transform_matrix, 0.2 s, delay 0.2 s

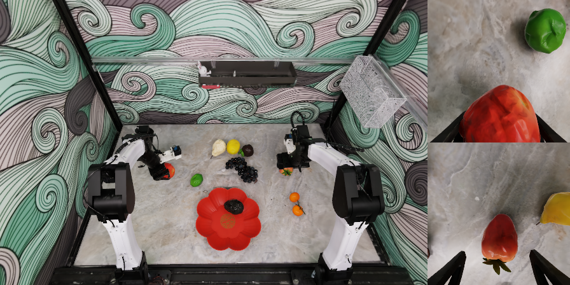R 440 -271 67, 34 3 -94, 8 -100 0, 83. L 401 269 76, 14 -30 -94, -90 -43 1, 74. Camera -119 59 883, 64 0 -76, 0 -100 0
right matrix: 0.938 0.085 0.337 0.440 0.080 -0.996 0.028 -0.271 0.339 0.000 -0.941 0.067; gripper: 0.083
left matrix: 0.406 -0.904 0.136 0.401 -0.852 -0.428 -0.302 0.269 0.331 0.007 -0.944 0.076; gripper: 0.074

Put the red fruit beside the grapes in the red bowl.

right matrix: 0.939 0.086 0.332 0.443 0.080 -0.996 0.032 -0.271 0.334 -0.004 -0.943 0.050; gripper: 0.084
left matrix: 0.307 -0.943 0.126 0.371 -0.890 -0.331 -0.314 0.226 0.338 -0.016 -0.941 0.120; gripper: 0.033
